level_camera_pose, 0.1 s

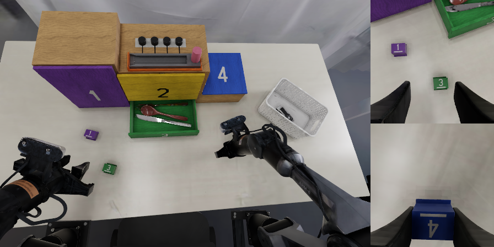R 225 658 120, -3 99 12, 94 -1 35, 35. L -226 497 45, 16 87 47, 95 0 -32, 43. Camera 707, 8 95 30, 100 -9 0
R556665280497599512594499535035 L443624261516587547595500468043

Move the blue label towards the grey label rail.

R540665274494600504573502568000 L443624261516587547595500468044
